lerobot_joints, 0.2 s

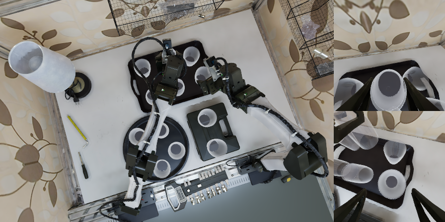R joints 15 98 67 -17 -3 -1, 442 -181 133, 63 24 -74, 31 -95 -4, 94. L joints -36 140 126 -20 -16 -16, 573 -43 169, 81 -23 -54, -22 -97 8, 63. Camera 254 64 974, 11 -3 -99, -29 -96 0
{"right_j1.pos": 15.0, "right_j2.pos": 98.0, "right_j3.pos": 66.9, "right_j4.pos": -17.0, "right_j5.pos": -3.3, "right_j6.pos": -1.3, "right_grip.pos": 99, "left_j1.pos": -35.6, "left_j2.pos": 139.5, "left_j3.pos": 126.1, "left_j4.pos": -20.3, "left_j5.pos": -16.2, "left_j6.pos": -16.2, "left_grip.pos": 66}

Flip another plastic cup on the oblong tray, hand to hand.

{"right_j1.pos": 15.1, "right_j2.pos": 98.0, "right_j3.pos": 67.1, "right_j4.pos": -16.9, "right_j5.pos": -1.2, "right_j6.pos": -2.8, "right_grip.pos": 100, "left_j1.pos": -35.5, "left_j2.pos": 139.7, "left_j3.pos": 126.0, "left_j4.pos": -22.7, "left_j5.pos": -17.8, "left_j6.pos": -15.2, "left_grip.pos": 23}
